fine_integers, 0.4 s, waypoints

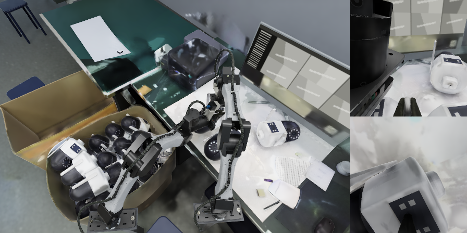R 474 -293 143, 21 3 -98, 3 -100 -2, 0. L 403 -298 183, 37 -93 -2, -93 -37 2, 8. Camera -126 -44 981, 55 -3 -83, -7 -100 -1
47357,-29302,14260,-31014,-426,-3267,0,40346,-29754,18342,15026,-10028,14566,777

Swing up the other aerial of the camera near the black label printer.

47194,-29642,15032,-30887,-644,-2433,0,40345,-29683,18613,15016,-10112,14592,304
